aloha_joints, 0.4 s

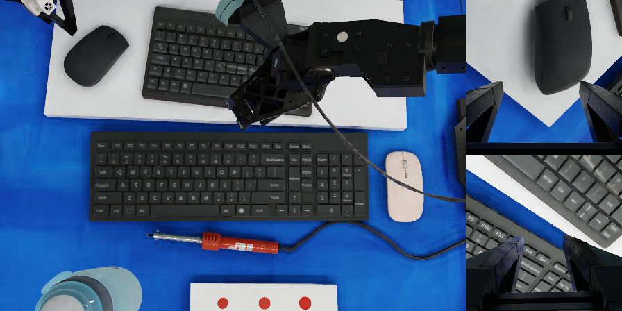R joints -7 10 17 -3 54 52, 59 -64 97, 7 16 -98, 55 -83 -10, 32. L joints 59 -2 42 -35 58 26, 180 244 81, -29 -41 -87, -51 -70 50, 61. Camera -159 17 764, 20 -5 -98, 1 -100 5
[1.029, -0.035, 0.727, -0.619, 1.018, 0.455, 0.98, -0.128, 0.173, 0.295, -0.053, 0.942, 0.901, 0.52]

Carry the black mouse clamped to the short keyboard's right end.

[1.029, -0.035, 0.727, -0.619, 1.018, 0.455, 1.00, -0.115, 0.308, 0.089, -0.137, 0.926, 0.846, 0.52]
